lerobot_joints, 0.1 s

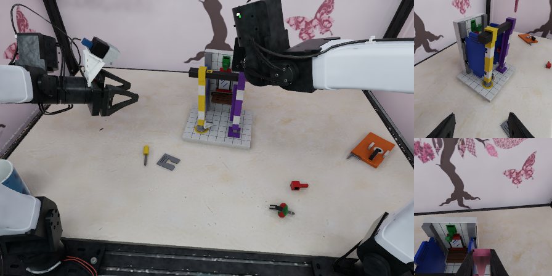R joints 47 86 66 -4 50 20, 380 -86 281, 96 -9 -27, -10 -99 -1, 19. L joints 10 72 39 -7 62 35, 316 205 192, 51 -80 -31, -85 -53 0, 58. Camera -193 5 543, 72 2 -69, 5 -100 3
{"right_j1.pos": 46.8, "right_j2.pos": 86.2, "right_j3.pos": 65.7, "right_j4.pos": -3.8, "right_j5.pos": 50.1, "right_j6.pos": 19.6, "right_grip.pos": 20, "left_j1.pos": 9.6, "left_j2.pos": 71.9, "left_j3.pos": 39.4, "left_j4.pos": -6.8, "left_j5.pos": 61.5, "left_j6.pos": 35.1, "left_grip.pos": 62}

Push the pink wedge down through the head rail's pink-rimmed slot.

{"right_j1.pos": 49.0, "right_j2.pos": 85.6, "right_j3.pos": 62.5, "right_j4.pos": 6.3, "right_j5.pos": 54.7, "right_j6.pos": 18.5, "right_grip.pos": 0, "left_j1.pos": 9.6, "left_j2.pos": 71.9, "left_j3.pos": 39.4, "left_j4.pos": -6.8, "left_j5.pos": 61.5, "left_j6.pos": 35.1, "left_grip.pos": 63}
